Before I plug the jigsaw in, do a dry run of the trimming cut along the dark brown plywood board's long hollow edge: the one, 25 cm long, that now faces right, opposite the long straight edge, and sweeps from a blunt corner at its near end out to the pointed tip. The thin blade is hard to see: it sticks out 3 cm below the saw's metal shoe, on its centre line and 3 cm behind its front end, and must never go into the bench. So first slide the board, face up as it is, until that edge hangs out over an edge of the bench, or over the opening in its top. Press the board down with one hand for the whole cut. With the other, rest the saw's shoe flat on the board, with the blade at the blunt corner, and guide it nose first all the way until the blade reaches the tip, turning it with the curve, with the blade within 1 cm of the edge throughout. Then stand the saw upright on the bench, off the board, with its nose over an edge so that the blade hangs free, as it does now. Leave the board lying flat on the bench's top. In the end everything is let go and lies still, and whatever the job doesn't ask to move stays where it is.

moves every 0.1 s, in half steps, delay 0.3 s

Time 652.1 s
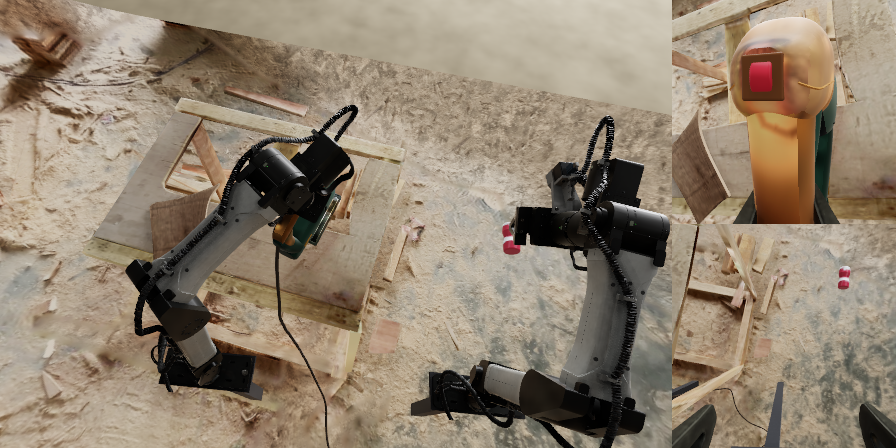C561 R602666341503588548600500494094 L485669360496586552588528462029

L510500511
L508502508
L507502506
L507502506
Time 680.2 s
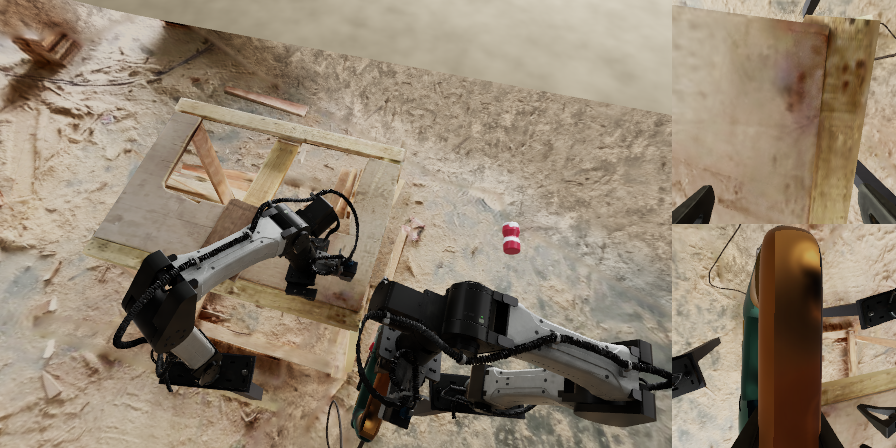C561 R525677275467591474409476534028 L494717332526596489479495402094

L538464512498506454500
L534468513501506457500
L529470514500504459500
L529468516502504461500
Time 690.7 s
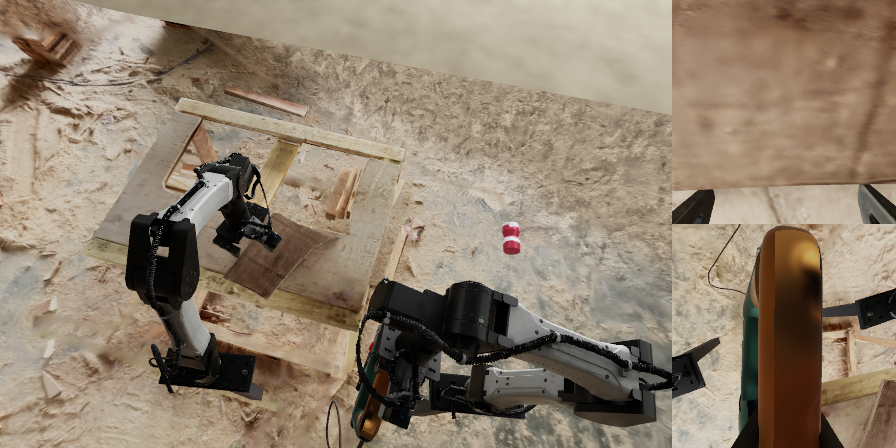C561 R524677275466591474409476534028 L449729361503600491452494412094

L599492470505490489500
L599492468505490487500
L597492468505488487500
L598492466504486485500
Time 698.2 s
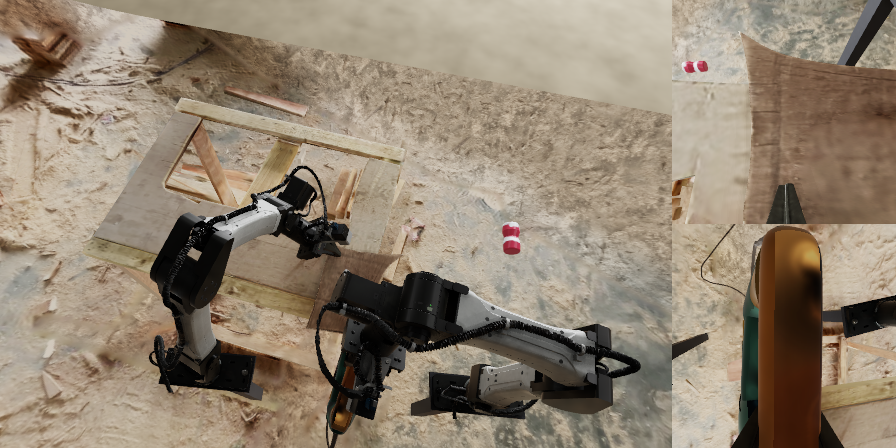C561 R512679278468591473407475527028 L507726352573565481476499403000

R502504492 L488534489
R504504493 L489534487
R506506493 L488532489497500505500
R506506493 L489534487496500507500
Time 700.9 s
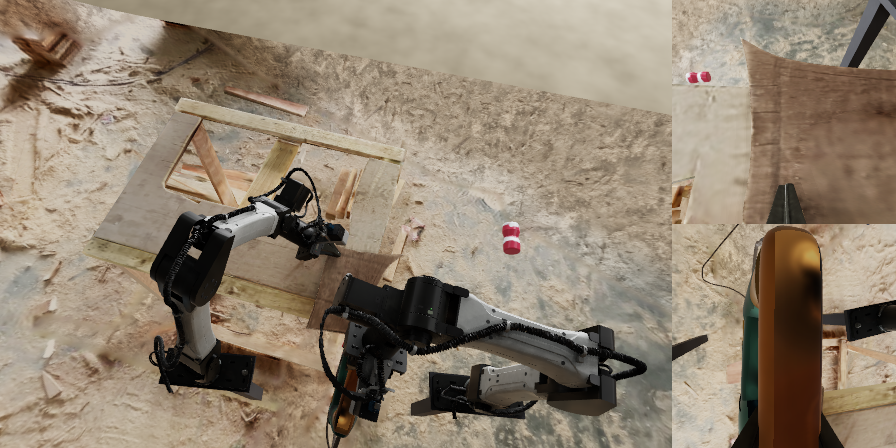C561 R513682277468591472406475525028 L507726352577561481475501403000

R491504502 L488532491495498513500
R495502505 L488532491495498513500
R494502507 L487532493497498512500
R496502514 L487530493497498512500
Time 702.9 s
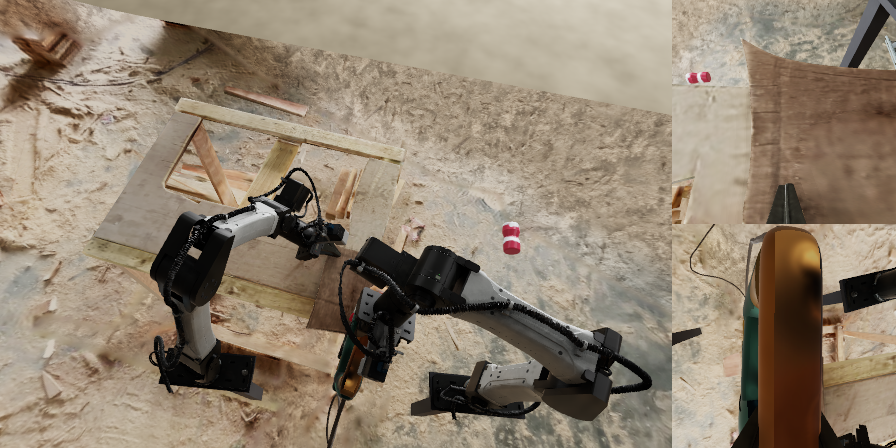C561 R516683292463590476409471531028 L507726352577560481475501403000

R499504543493508494490 L487532493496498514500
R500504541494510492490 L487532493496498514500
R498504541492510492490 L487532493496498514500
R495504542492510492490 L487530493497498512500
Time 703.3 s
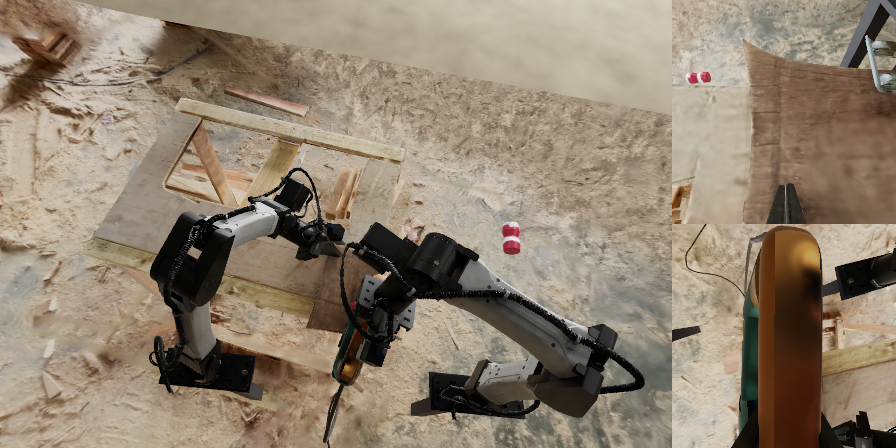C561 R517683297462590477411471535028 L507726352577560481475501403000

R497504543492510492490 L489530493497498512500
R499504543492512492490 L489530493497498512500
R501506544492512490490 L487530493497498512500
R501506544492512490490 L487530493495498511500
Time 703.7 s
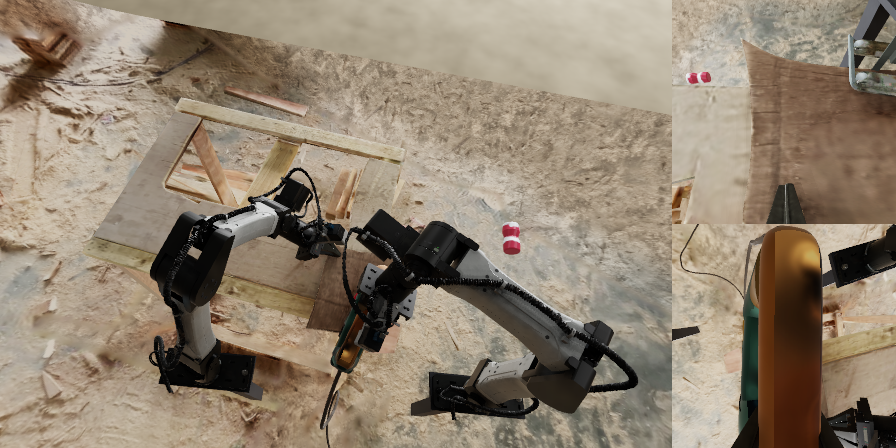C561 R517682303461590478413472540028 L507726352577560481475501403000

R503506544492512490490 L488530491495498513500
R506506541492512490490 L488532491496498514500
R508508541492514490490 L487532493496498514500
R508508541492514490490 L487530493497498512500
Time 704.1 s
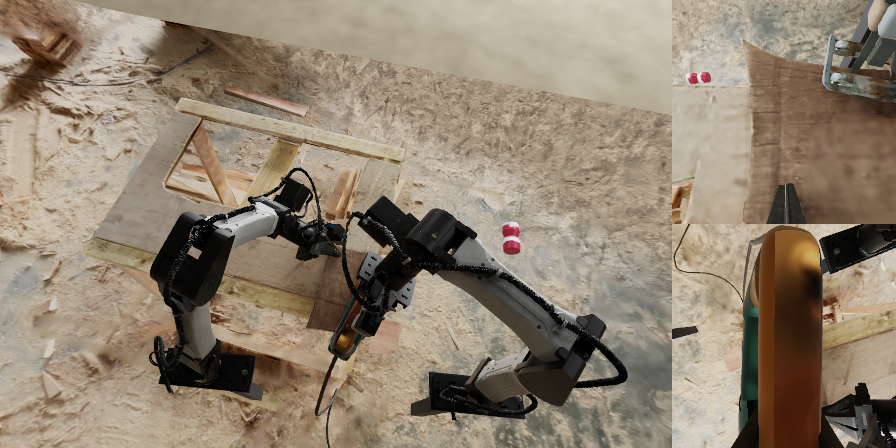C561 R517682309460589480415472545028 L507726352577560481475501403000

R508508541490514489490 L487530493497498512500
R509508544490514489490 L487530493497498512500
R509508544490516489490 L487530493496498514500
R512508542490516489490 L487530493496498514500
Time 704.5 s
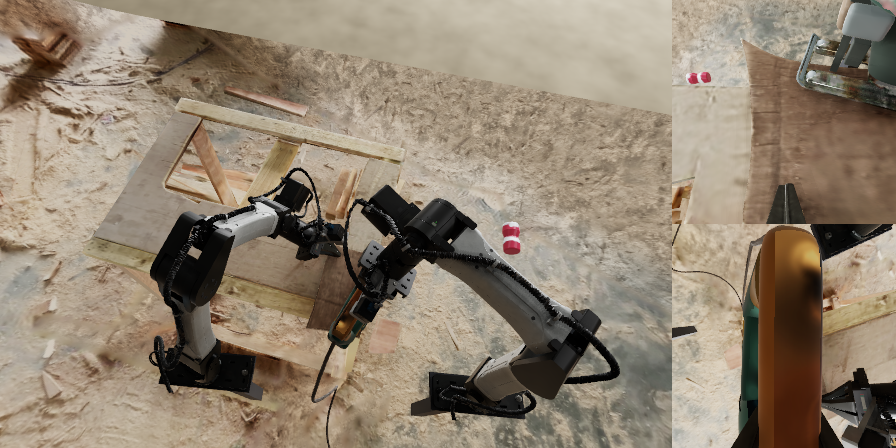C561 R517682314459590482418472550028 L507726352577560481475501403000

R510508540490518489490 L487530493497498512500
R512508540490518489490 L489530493497498512500
R512508540490520489490 L489530493497498512500
R514508543488522489490 L487530493497498512500
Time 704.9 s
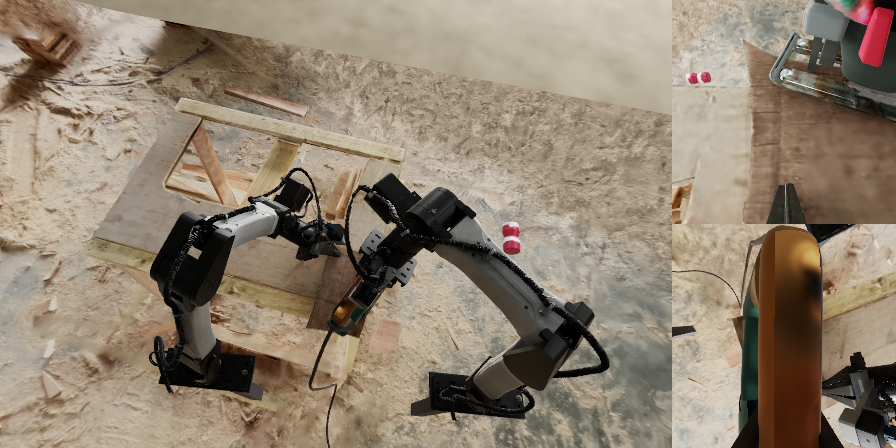C561 R518682320458590485421472554028 L507726352577560481475501403000

R514508543488524489490 L488530491495498513500
R516508543488524489490 L488530491495498513500
R518510542490524489490 L487530493496498514500
R520510542490524489490 L487530493497498512500
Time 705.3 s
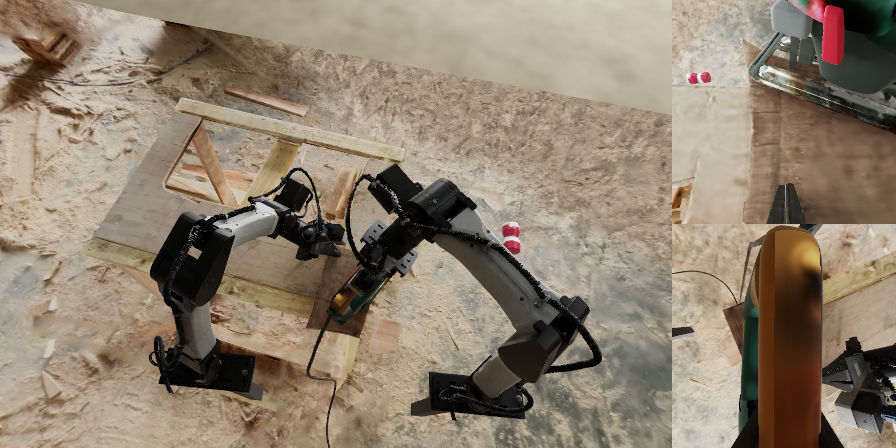C561 R518682325457590487425473560028 L507726352577560481475501403000

R520510540490526489490 L487530493497498512500
R520508542490524489490 L487530493497498512500
R522508543490524489490 L488530491496498514500
R524508543490520491490 L488530491496498514500
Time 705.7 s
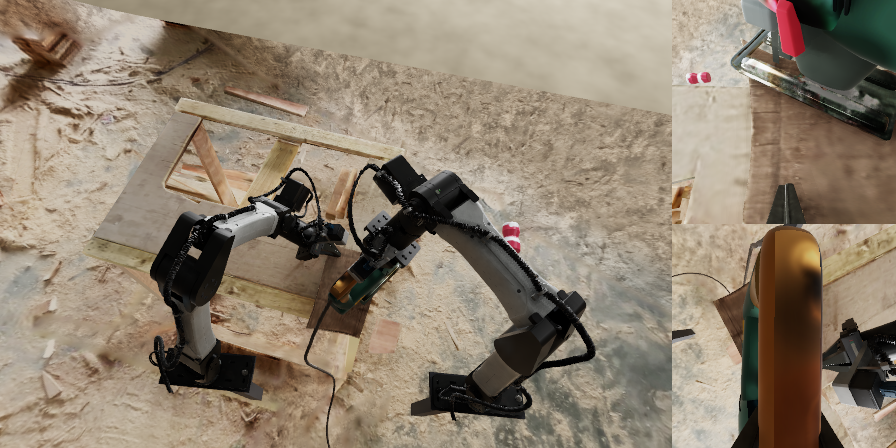C561 R520683331457590490430474567028 L507726352577560481475501403000

R529510541490518491490 L487530493497498512500
R525510529490516489490 L487530493497498512500
R523510523490512489490 L487530493495498511500
R522508518490510491490 L488530491495498511500
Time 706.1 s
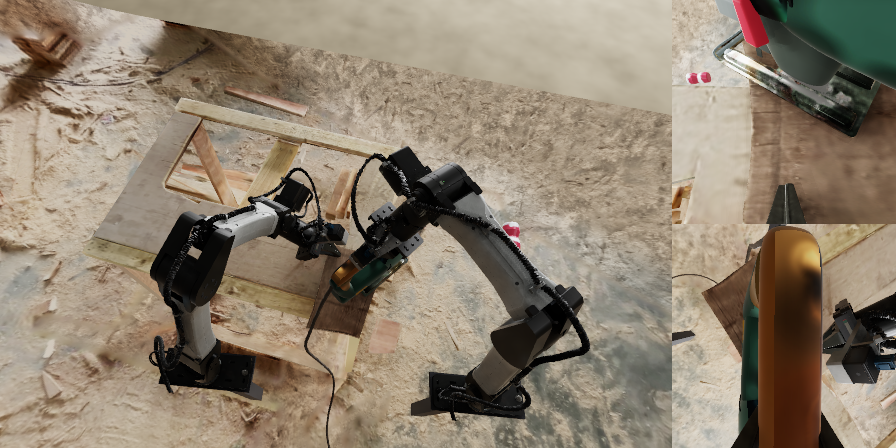C561 R522682336457590493436475572028 L507726352577560481475501403000

R521508516487510493490 L488530491496498514500
R525508517487508493490 L489532493496498514500
R525508517487508493490 L487530493496498514500
R519508513489506493490 L487530493497498512500
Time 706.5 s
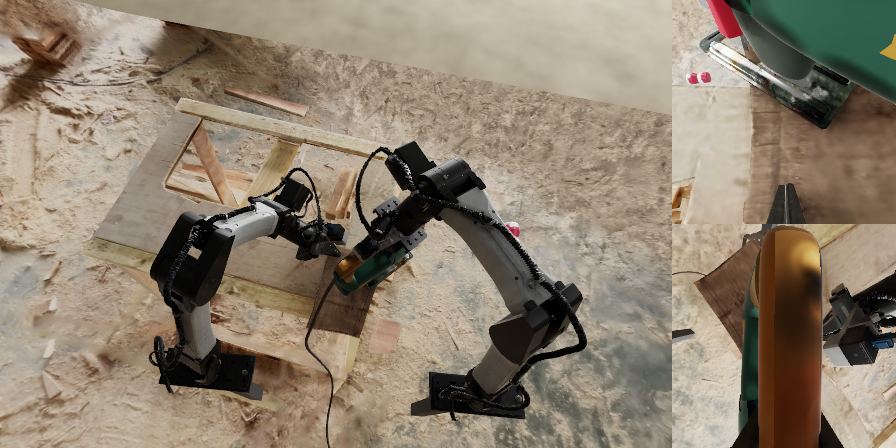C561 R524683339457590495438475574028 L507726352577560481475501403000

R518508509489504493490 L487530493497498512500
R517508506489502493490 L489530493497498512500
R515508506489502493490 L487530493497498512500
R515508506489504493490 L487530493496498514500
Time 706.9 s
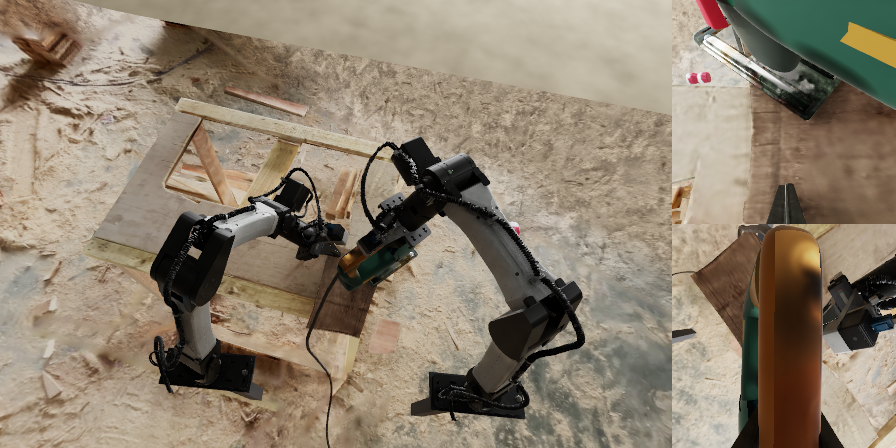C561 R526683342458590495440476576028 L507726352577560481475501403000

R514508504489504493490 L488530491495498513500
R512508503489504493490 L487530493497498512500
R512508503489504493490 L487530493497498512500
R512508503489504493490 L487530493497498512500
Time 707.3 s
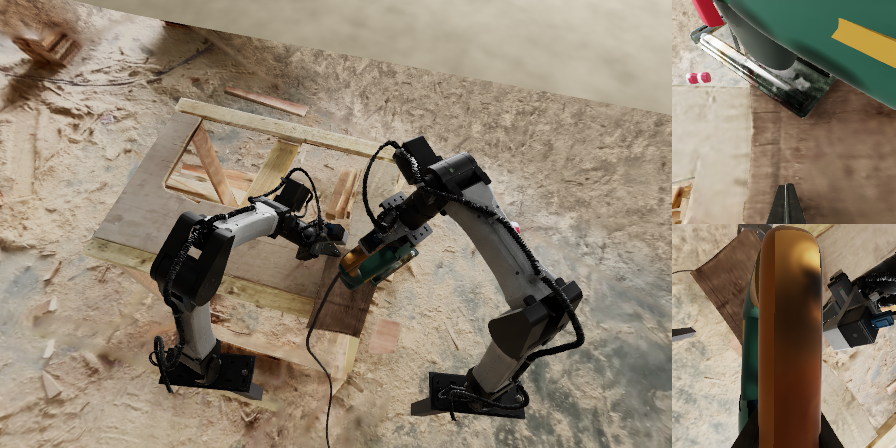C561 R527683342458591495440476576028 L507726352577560481475501403000

R512508501489502493490 L487530493496498514500
R511508497491502496490 L488530491496498514500
R508504492493500496490 L487530493497498512500
R505502489 L487530493497498512500
R504502491 L487530493497498512500
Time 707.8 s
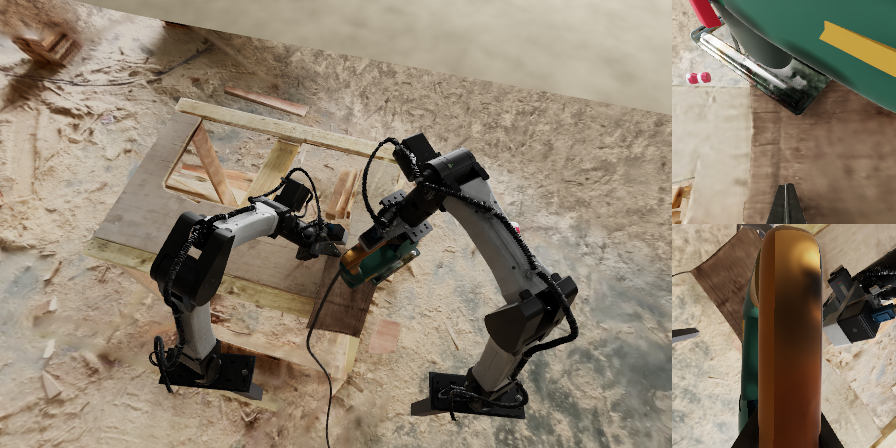C561 R528683344459591494441478577028 L507726352578560481475501403000

R504504493 L488530491497498512500
R501504496 L488530491495498513500
L488530491495498513500
L487530493496498514500
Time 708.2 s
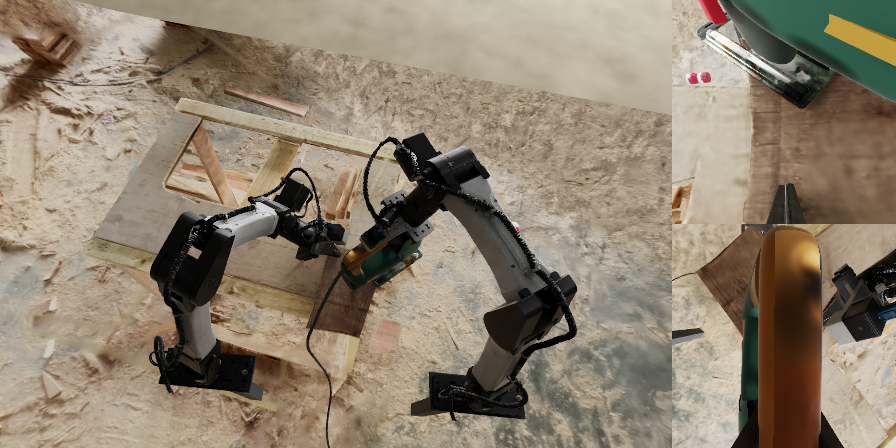C561 R528683343460591492440481578028 L507726352578560481475501403000

L487530493497498512500
L487530493497498512500
L487530493497498512500
L487530493496498514500
L488530491496498514500
L487530493497498512500
L487530493495498511500
R500494500502502501490 L487530493497498512500
R502486501504504501490 L490530491496498514500
R504474499505508503490 L487514493496498514500
R504464499507510504490 L485496494496498514500
R498456493509516506490 L474472495495496511500
R492450490511522507490 L462450496496492509500
R482452481511528507490 L438440498496486507500
R472448474513532507490 L420430504499480502500
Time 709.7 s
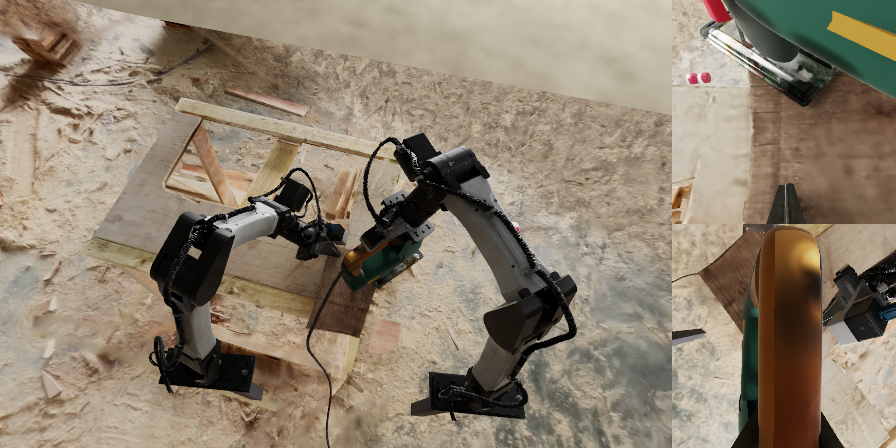C561 R529683343460591492441481578028 L507726352578560481475501403000

R465446468516532510490 L418424503503480495500
R463444468515536512490 L418430497502482492500
R466448472515540512490 L421432494503482490500
R468454479516546510490 L421432494501482488500
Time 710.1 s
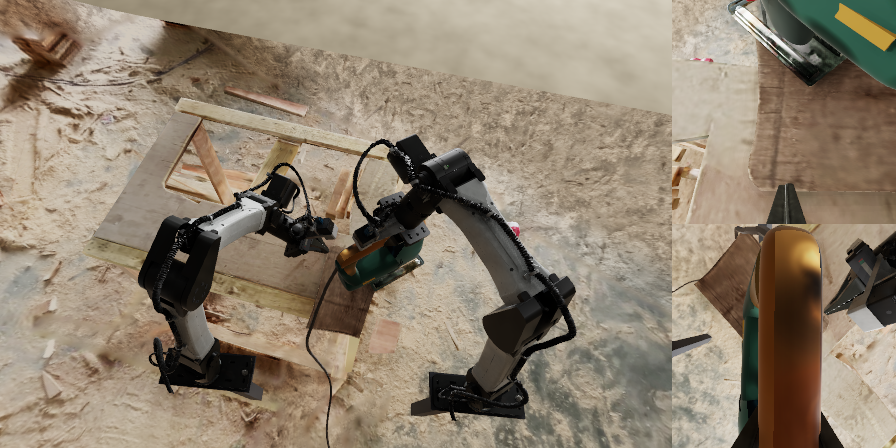C561 R526682341461592494449484584028 L497722354576563486483498401000

R480460497518538511490 L452438487501490488500
R486458521520538511490 L454434486502492486500
R491456543524538512490 L450432485500490484500
R489454557526540511490 L433424489501484482500
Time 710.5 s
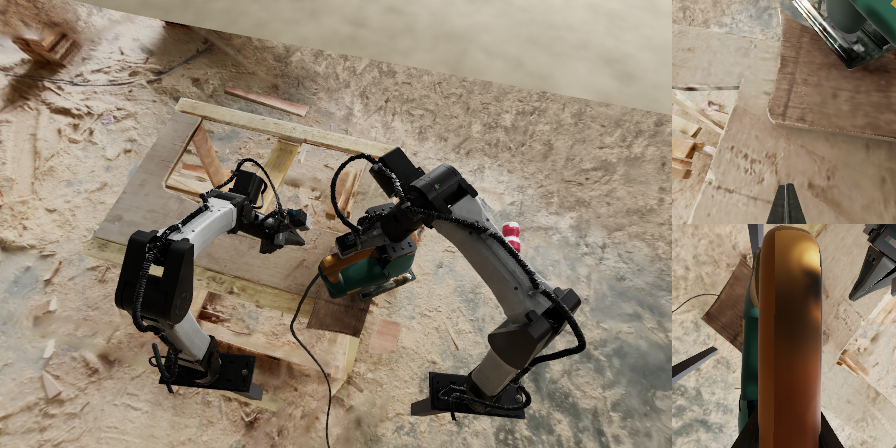C561 R519680334461592498460485590028 L483717357577564497496499400000

R490452555528532511490 L454432488503488482500
R492452577528530511490 L458430485503490482500
R494452595528530513490 L454428486503490482500
R490456593528526513490 L460430487503492482500
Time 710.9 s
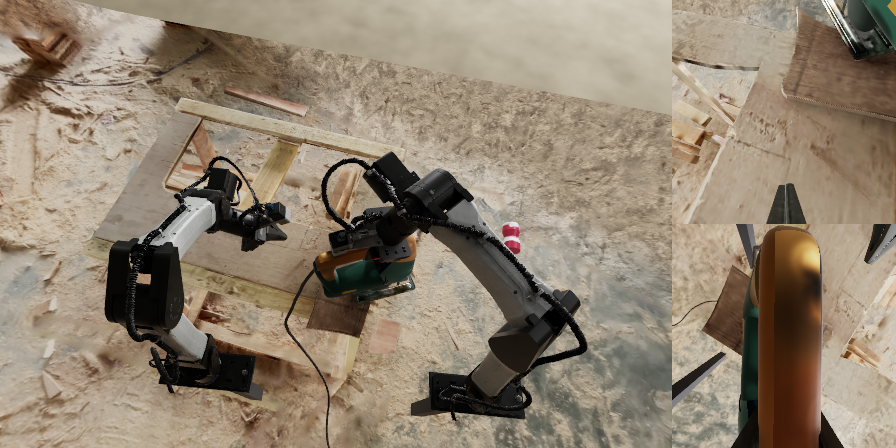C561 R519681334463593501472487595028 L472713359578562504506499400000

R496466609526528511490 L469430492506492483500
R500470618525530509490 L484428492508496484500
R501470624523530508490 L494432492510498486500
R506470628527530509490 L501436496509500488500
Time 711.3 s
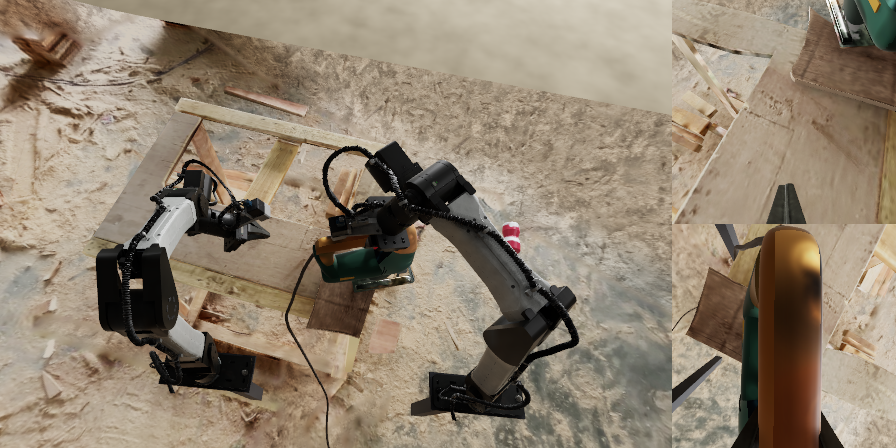C561 R519678341463592507480485597028 L463711358579560508513496401000

R511468617527528507490 L510440494509502488500
R513466601527524507490 L511442497509502488500
R511464585525522507490 L511444497509500488500
R509464575525520507490 L511444497509500488500
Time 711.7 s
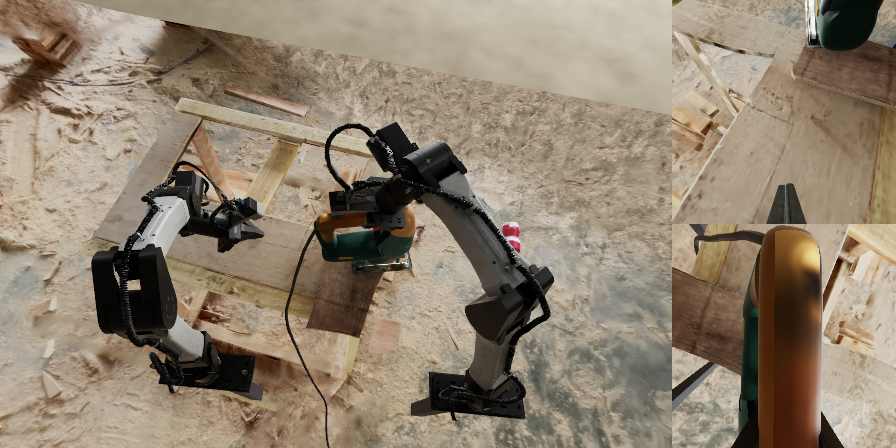C561 R519681354464593509489486598028 L460710358580559509514496401000

R509464568526518505490 L509452496509500490500
R510462565526518505490 L505468497504500493500
R510460563526518505490 L502488499
R512460563526518505490
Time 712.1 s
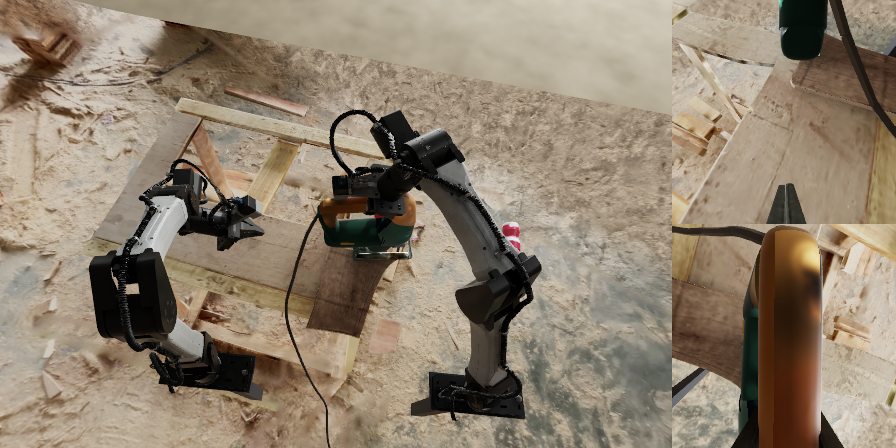C561 R521682362464593511494486599028 L461705358582557511514499401000

R512460563528518505490
R512460563528518505490 L498504501
R513460561528518505490 L498504501
R510458556528516505490
